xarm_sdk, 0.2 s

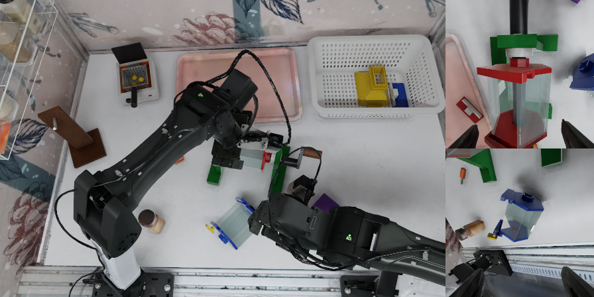R 118 -29 177, 20 45 -87, -34 -80 -49, 82. L 313 31 170, 9 -25 -96, -96 22 -15, 87. Camera -11 7 905, 40 8 -91, 2 -100 -8
right.set_servo_cartesian([117.9, -28.5, 177.2, -150.6, -0.7, -23.4])
right.set_gripper_position(741)
left.set_servo_cartesian([312.7, 30.5, 170.0, -171.4, -12.7, -104.7])
left.set_gripper_position(784)

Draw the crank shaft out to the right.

right.set_servo_cartesian([113.4, -49.3, 204.1, -145.5, -7.7, -17.4])
right.set_gripper_position(733)
left.set_servo_cartesian([311.5, 23.7, 176.7, -169.9, -14.5, -106.1])
left.set_gripper_position(791)
